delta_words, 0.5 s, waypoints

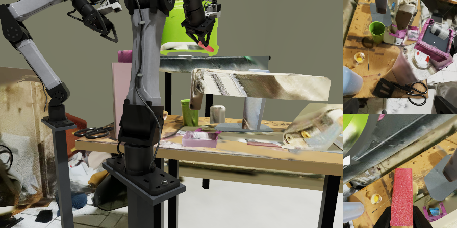R 113 -79 906, 30 72 62, 72 25 -64, 26. L -232 -107 955, 68 68 -28, -20 -19 -96, 92. Camera 238, 0 20 98, 100 -1 0

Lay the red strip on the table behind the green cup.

R right 55 down 84 away 55 tipnear 10 cw 20 tipleft 6 close 5 L tipaway 0
